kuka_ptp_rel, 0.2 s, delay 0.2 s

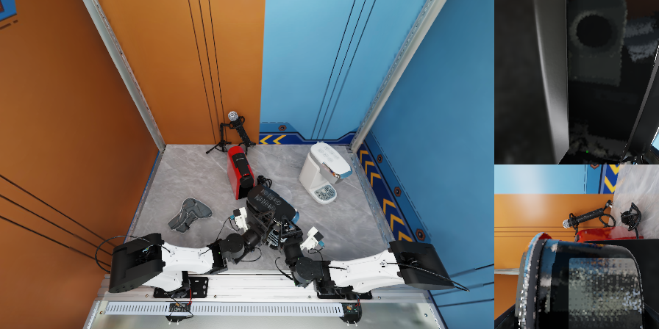R joints 88 67 16 49 75 93, 171 -74 195, 97 24 -1, -1 -1 -100, 94. L joints -72 77 22 55 -26 -91, 188 -32 197, 70 -72 -2, 2 -1 100, 94. Camera -123 45 896, 63 1 -78, 1 -100 -1

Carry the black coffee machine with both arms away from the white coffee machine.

R: GRIP(94.8)
L: PTP_REL {A1 -0.15, A2 -0.25, A3 -0.20, A4 -0.08, A5 -0.12, A6 -0.02}
L: GRIP(94.8)
